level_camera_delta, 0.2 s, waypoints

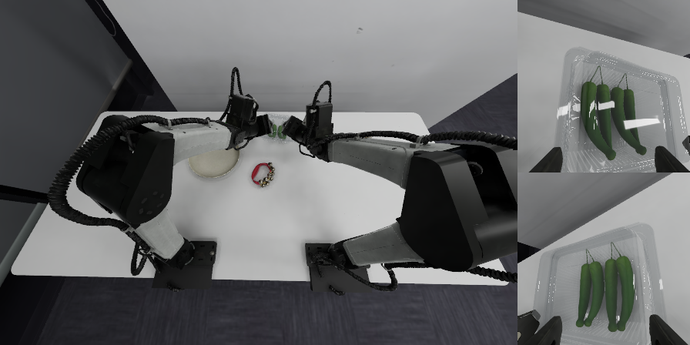R 127 470 391, -26 62 74, 83 53 -16, 67. L 16 477 409, 50 62 60, 83 -54 -14, 68. Camera 568, -1 92 39, 100 1 0

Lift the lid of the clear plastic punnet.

R501500502501501500489 L500495505502498500489
